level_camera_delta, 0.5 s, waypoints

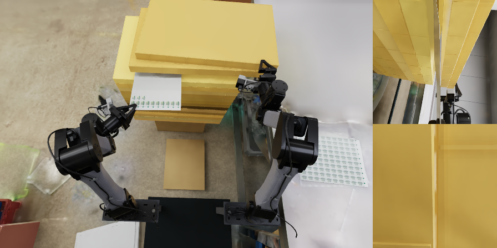R 316 755 544, -4 14 99, 0 -99 14, 81. L -215 793 385, 67 11 73, 0 -99 14, 2. Camera 916, 0 93 36, 100 0 0

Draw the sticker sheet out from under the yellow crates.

R500495499501500500459 L509460440489505499498
